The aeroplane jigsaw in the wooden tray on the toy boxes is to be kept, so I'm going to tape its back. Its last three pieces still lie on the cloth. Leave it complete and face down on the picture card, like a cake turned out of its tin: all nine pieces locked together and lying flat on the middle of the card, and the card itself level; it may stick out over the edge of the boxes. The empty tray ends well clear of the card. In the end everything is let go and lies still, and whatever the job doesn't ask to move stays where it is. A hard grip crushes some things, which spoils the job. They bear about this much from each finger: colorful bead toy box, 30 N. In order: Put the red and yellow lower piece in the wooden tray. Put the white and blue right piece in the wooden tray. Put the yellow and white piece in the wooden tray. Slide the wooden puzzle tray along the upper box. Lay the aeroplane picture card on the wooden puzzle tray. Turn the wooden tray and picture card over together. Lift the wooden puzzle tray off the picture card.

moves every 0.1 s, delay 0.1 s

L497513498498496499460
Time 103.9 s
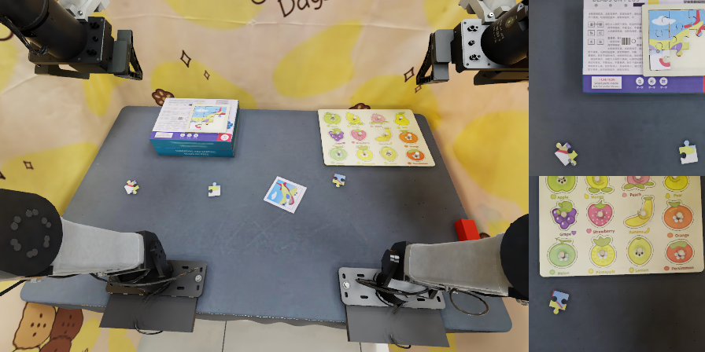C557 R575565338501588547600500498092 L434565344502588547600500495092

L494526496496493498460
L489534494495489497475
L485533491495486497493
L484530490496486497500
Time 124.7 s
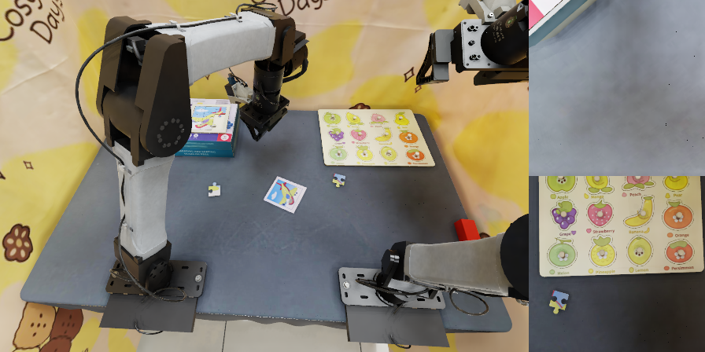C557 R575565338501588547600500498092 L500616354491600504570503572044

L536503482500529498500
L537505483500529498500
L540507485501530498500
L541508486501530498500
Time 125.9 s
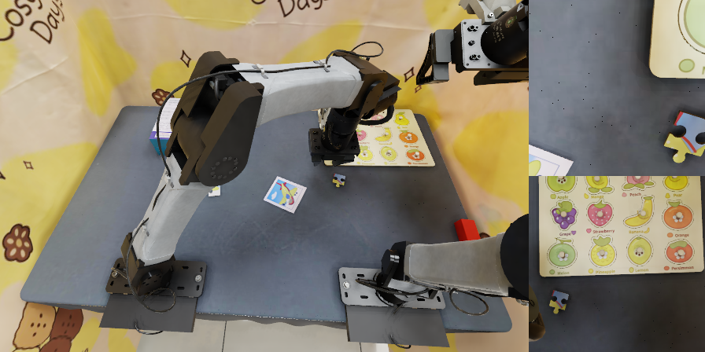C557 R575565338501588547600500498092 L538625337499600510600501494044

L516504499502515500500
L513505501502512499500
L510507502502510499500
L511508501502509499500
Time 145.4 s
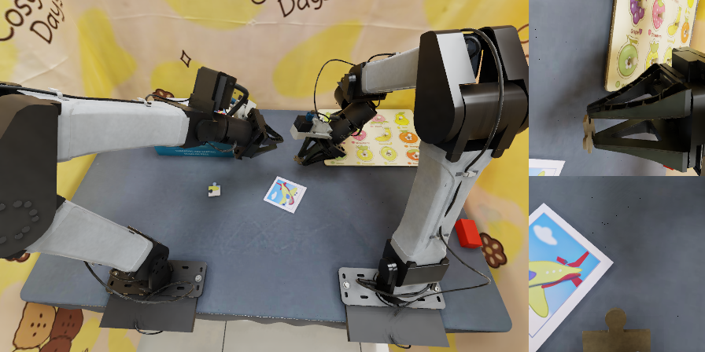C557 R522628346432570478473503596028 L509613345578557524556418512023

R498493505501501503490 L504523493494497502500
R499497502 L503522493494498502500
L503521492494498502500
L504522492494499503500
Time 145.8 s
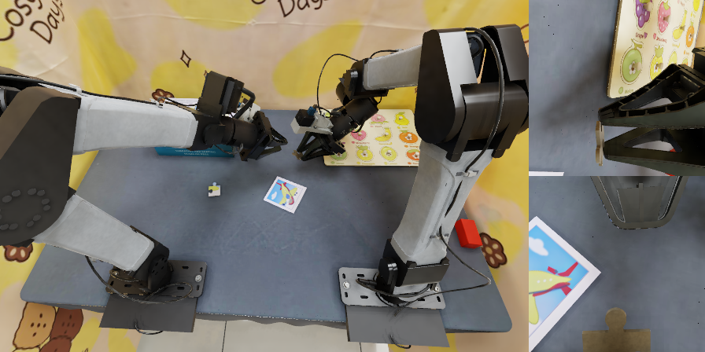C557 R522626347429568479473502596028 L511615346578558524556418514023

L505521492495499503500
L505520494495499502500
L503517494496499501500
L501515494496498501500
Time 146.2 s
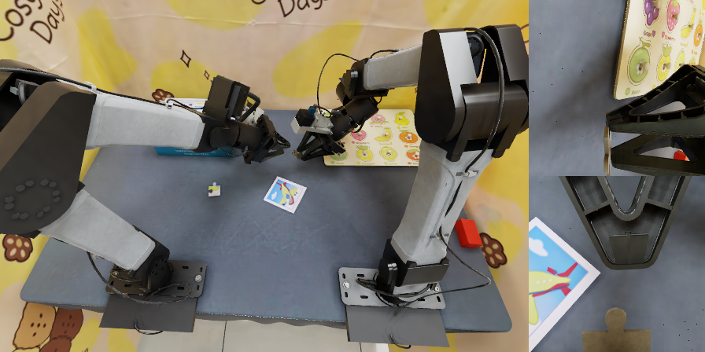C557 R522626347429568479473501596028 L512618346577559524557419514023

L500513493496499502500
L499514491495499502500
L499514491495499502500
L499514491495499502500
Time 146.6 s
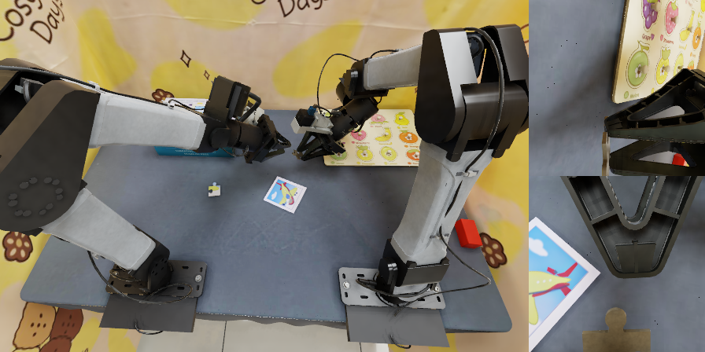C557 R522626347429568479473501596028 L513618346577558524557419514023

L498513492496499502500
L498510495497499501500
L499504498
hold
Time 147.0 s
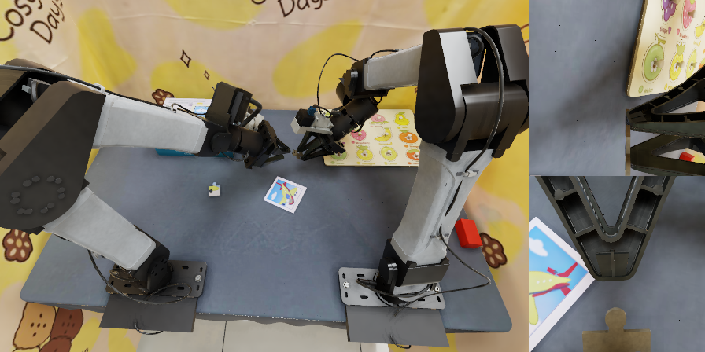C557 R522626347429568479473501596028 L512621344576561523558421518023

hold
hold
L505501501
L509502502501501499500
L509503503
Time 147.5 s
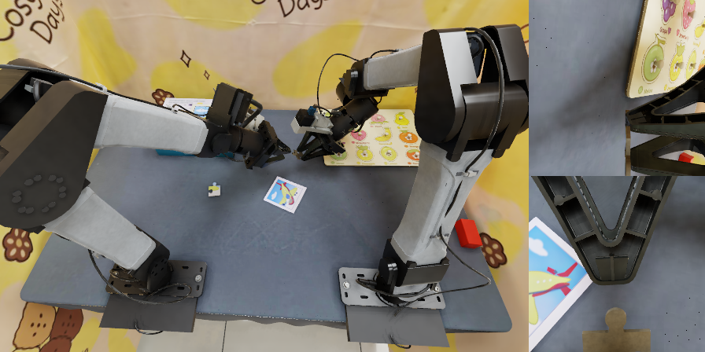C557 R522626347429568479473501596028 L514621344577560523558420517023

L508502504
L508500505500499499500
L509499506
L508497506501499498500
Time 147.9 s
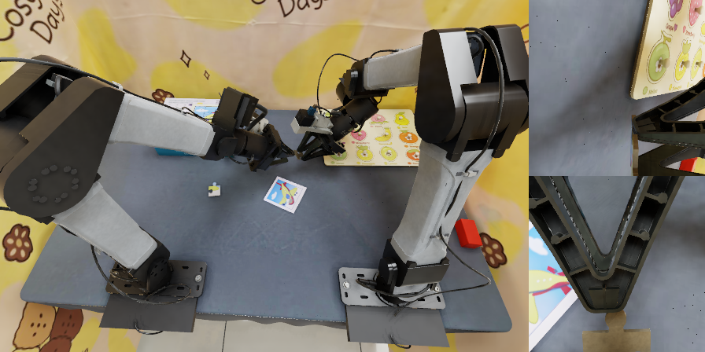C557 R522626347430568479473502596028 L516624344577560522558420518023

L508497507
L508497507
L507497506
L505495506
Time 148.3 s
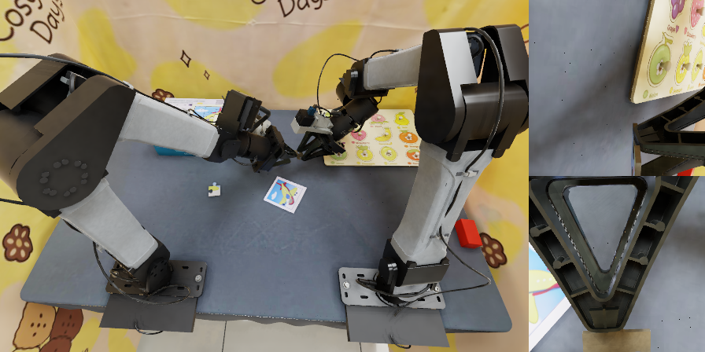C557 R522626347430568479473502596028 L517626344577560522557420519023

L504492507502500498500
L504492507503500498500
L504492507
L503493506
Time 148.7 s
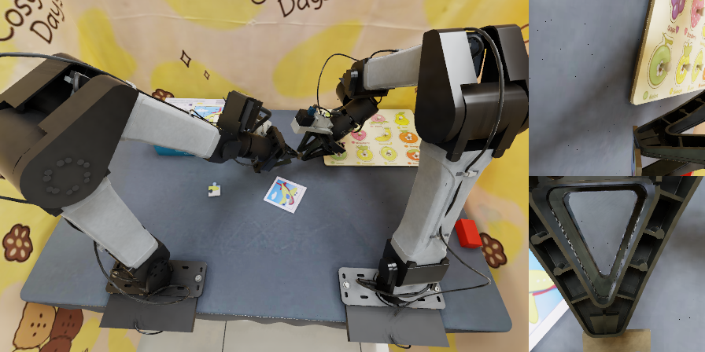C557 R522626347430568479473502596028 L517625345577560522557420518023

L503494505
L503494505
L502495504
L501496503
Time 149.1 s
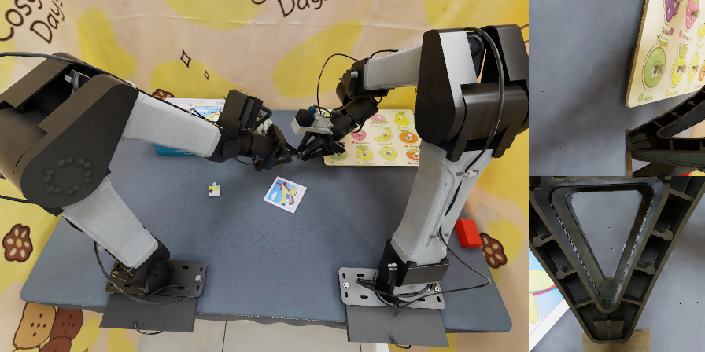C557 R522626347430568479473502596028 L518624346577559523556419518023

L501498502
hold
hold
hold
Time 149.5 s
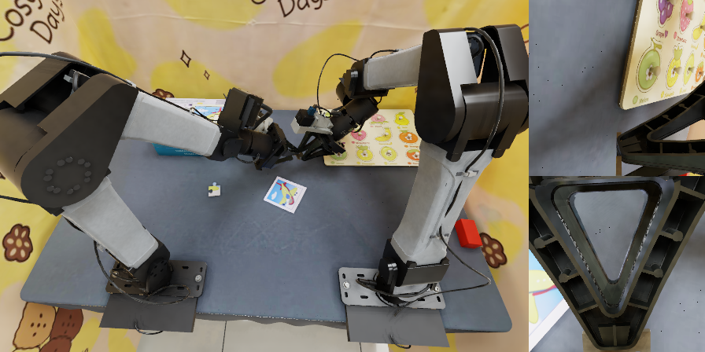C557 R522626347430568479473502596028 L518624346578559523556419517023

L500500500500500500492
L500500500500500500492
L500500500500500500487
L500500500500500500489
L500500500500500500492
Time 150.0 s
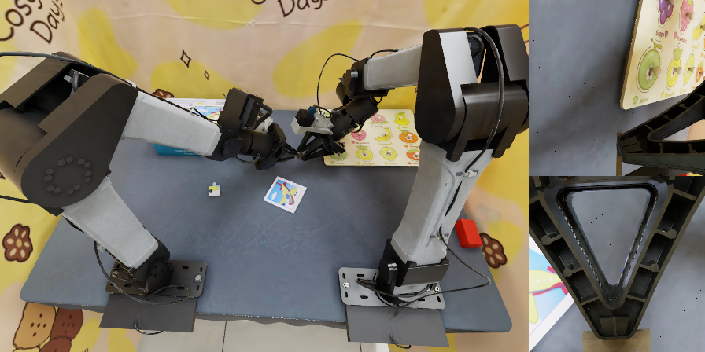C557 R522626347430568479473501596028 L518624346577559523556419517002

hold
hold
hold
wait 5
R500500500500500500520
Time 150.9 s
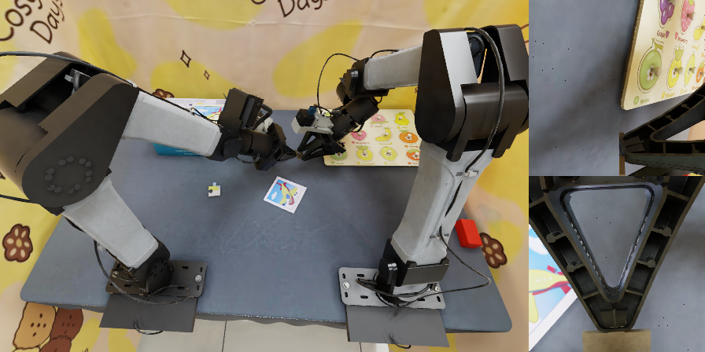C557 R522626347430568479473502596028 L518624346578559523556419517001

R500500500500500500520
R500500500500500500513
hold
hold
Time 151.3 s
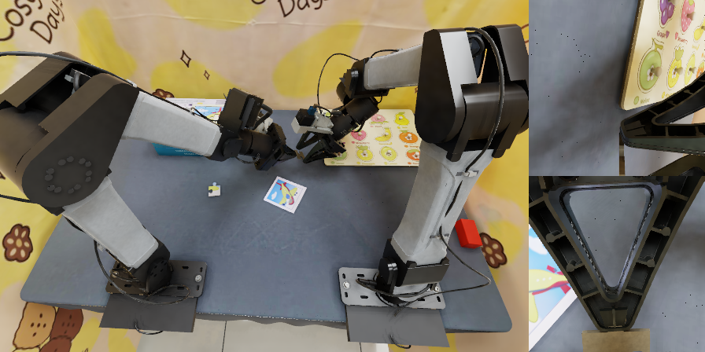C557 R522626347430568479473502596046 L518624346578559523556419517001

hold
R504497501
R508494502
R517488506
R524484510
R528484509501503497500 L496499490499500501499
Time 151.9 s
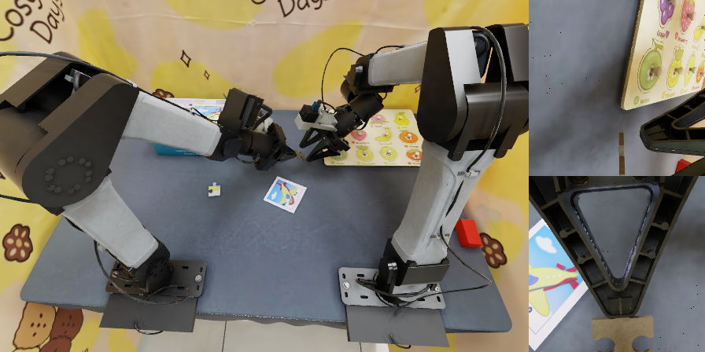C557 R526622348429567479475505597046 L518624346578559523556419517001

R528485505500506493500 L492498480498499502499
R525488501497510489500 L487499474493496507499
R523485501495514486500 L482505469488492513499
R522482500494518485500 L480509473485489517499
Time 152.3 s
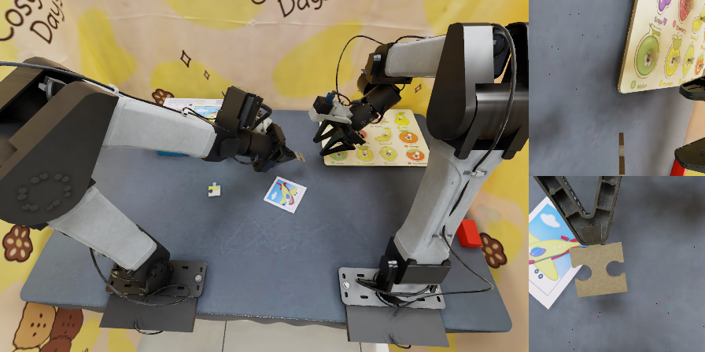C557 R534620349433572481484510598046 L516622340574564520560424523001

R522482499493521484500 L480506479486487518499
R522484498493523484500 L481500486488486517499
R522486496493524485500 L483495490489486516499
R523489494492525485500 L481496491489486517499
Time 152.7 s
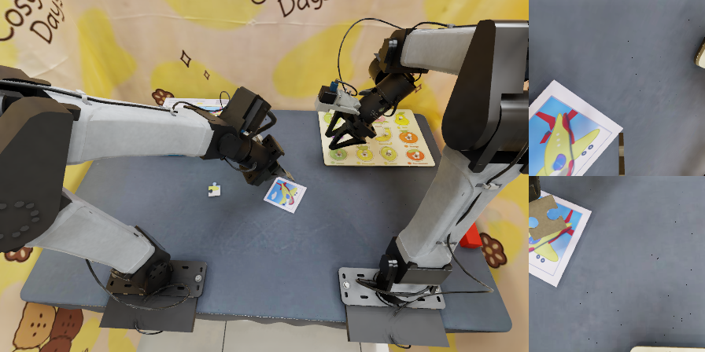C557 R540614349441580490506516598046 L510624331557581512571444543001

R523492491492526486500 L481498491489486517499
R523494490492526486500 L480499491489486517499
R523494490493526487500 L479500491488486518499
R523494490494527488500 L478503491487486518499
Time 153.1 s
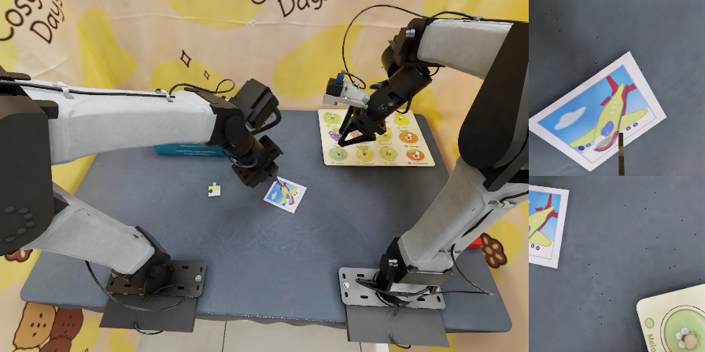C557 R546611348451587498532520593046 L503622326540592505573465558001

R523495489495527488500 L478506491487487519499
R523495488495528489500 L477508491486487520499
R523495489496528489500 L477508491486487520499
R523495488497528490500 L478508493486487520499
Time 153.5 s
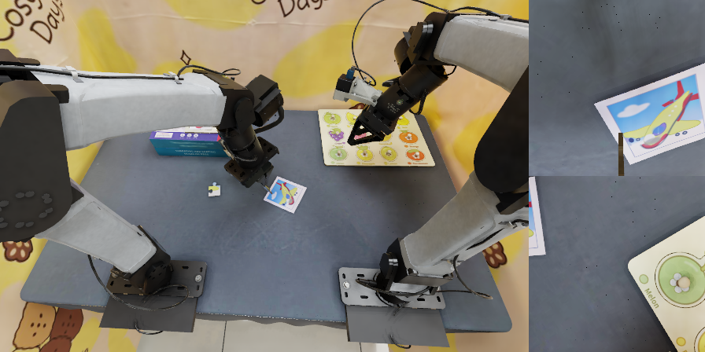C557 R552608346461592506556519580046 L497623323522597493570490570001

R523496488498528490500 L477508493486487520499
R523497487498529491500 L477508494486487520499
R523497487499529491500 L476508494486487520499
R523498486499529492500 L476508496486487520499
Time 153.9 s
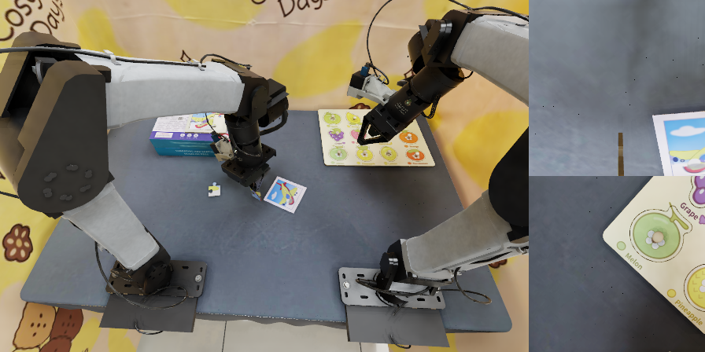C557 R558606343472595515577514562046 L492624319505597477562515577001

R523498486500529492500 L476509496486487520499
R523499485501529493500 L477509497486488521499
R522499485502529493500 L478509497485488521499
R522499484503530494500 L479509498485488521499
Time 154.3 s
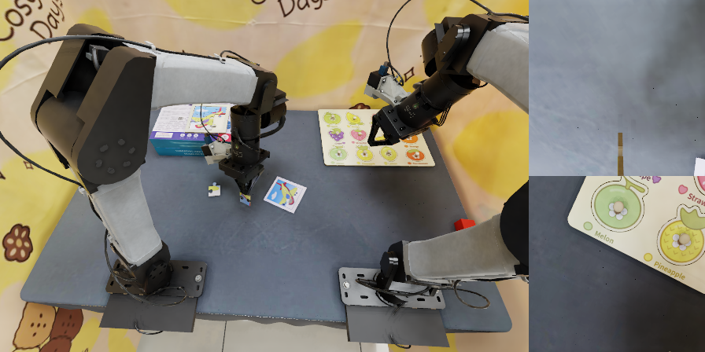C557 R563604339483596523592507539046 L486625318490591460548539579001

R522500484504529495500 L480509498485488521499
R518502488502522496500 L485507498490491516499
R516502489502520496500 L489509498495495511499
R514503490502518497500 L491508498498497507499
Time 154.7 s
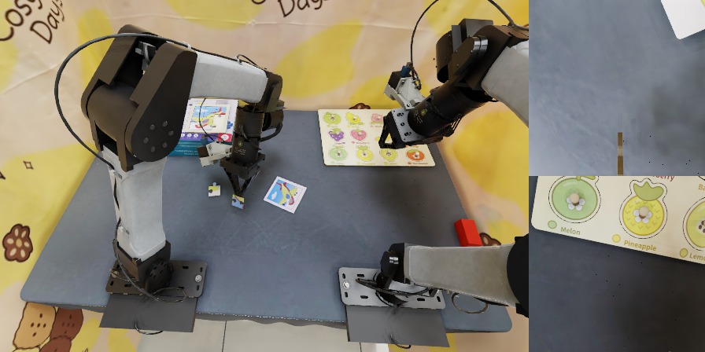C557 R568603337492595530598503518046 L483627318482584449534554577001

R514503488503518497500 L491509497498498506499
R512502491503514497500 L491510497498499506499
R509503493501510497500 L491511496498499506499
R507504495500506498500 L490513495497499506499
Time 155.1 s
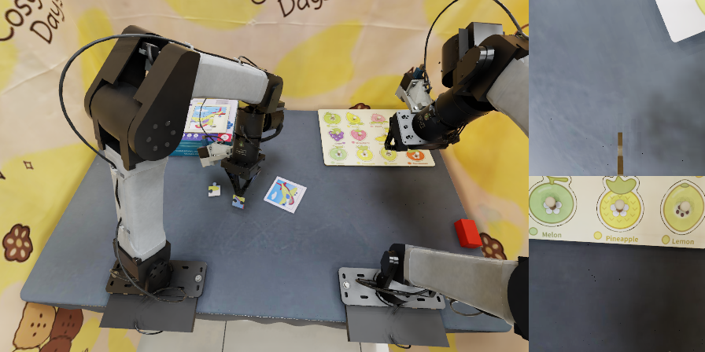C557 R570602335497594533600502505046 L484629319482585450534553578001

R506505496500504498500 L489513494497499506499
R505505496500503498500 L488513493496499506499
R504505496500502498500 L487513491496499506499
R504503497 L487511491495499507499
